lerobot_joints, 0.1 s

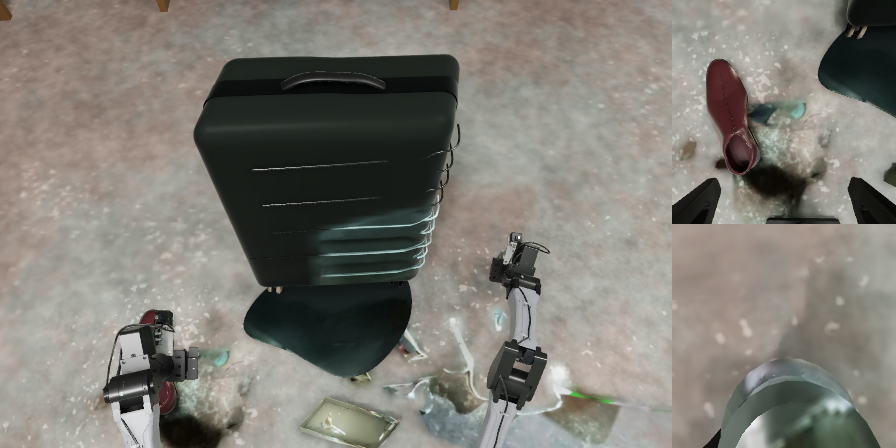R joints -17 142 121 -35 -4 -7, 590 -493 44, 55 -10 -83, -17 -99 1, 49. L joints 13 76 98 -85 6 12, 269 366 300, 45 0 -90, 0 -100 0, 92. Camera 16 -13 1436, 46 1 -89, 0 -100 -1
{"right_j1.pos": -17.4, "right_j2.pos": 141.7, "right_j3.pos": 121.1, "right_j4.pos": -34.9, "right_j5.pos": -3.8, "right_j6.pos": -7.2, "right_grip.pos": 53, "left_j1.pos": 12.7, "left_j2.pos": 76.0, "left_j3.pos": 97.9, "left_j4.pos": -85.1, "left_j5.pos": 6.1, "left_j6.pos": 11.8, "left_grip.pos": 100}

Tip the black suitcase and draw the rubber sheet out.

{"right_j1.pos": -17.6, "right_j2.pos": 141.8, "right_j3.pos": 119.6, "right_j4.pos": -34.4, "right_j5.pos": -4.2, "right_j6.pos": -6.6, "right_grip.pos": 30, "left_j1.pos": 12.7, "left_j2.pos": 76.0, "left_j3.pos": 97.9, "left_j4.pos": -85.1, "left_j5.pos": 6.1, "left_j6.pos": 11.8, "left_grip.pos": 100}
